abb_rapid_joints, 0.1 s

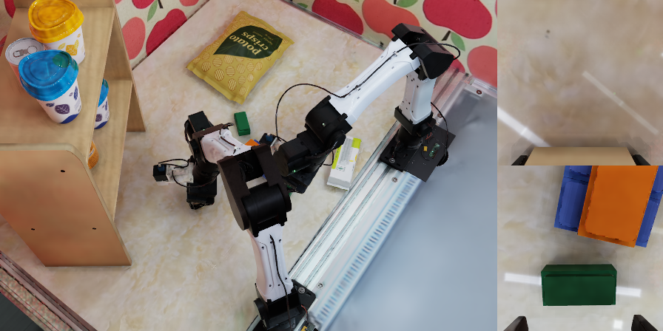R joints 68 102 71 -52 13 60, 163 5 63, 25 3 -97, 13 -99 0, 72. L joints -28 111 72 -44 -16 -66, 348 165 17, 23 19 -95, 62 -78 -1, 71. Camera -135 607 1170, 31 -43 -85, -80 -59 1
T_ROB_R: MoveAbsJ [68.2,101.7,71.3,-52.1,12.9,59.7], vmax, fine, tool0;
T_ROB_R: g_MoveTo 71.9;
T_ROB_L: MoveAbsJ [-28.3,111.5,72.2,-44.0,-16.0,-66.5], vmax, fine, tool0;
T_ROB_L: g_MoveTo 71.1;

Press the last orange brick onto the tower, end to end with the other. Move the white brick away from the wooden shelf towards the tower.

T_ROB_R: MoveAbsJ [67.5,103.3,69.5,-48.7,12.3,58.7], vmax, fine, tool0;
T_ROB_R: g_MoveTo 82.4;
T_ROB_L: MoveAbsJ [-28.3,111.1,72.2,-44.4,-16.0,-66.4], vmax, fine, tool0;
T_ROB_L: g_MoveTo 93.4;
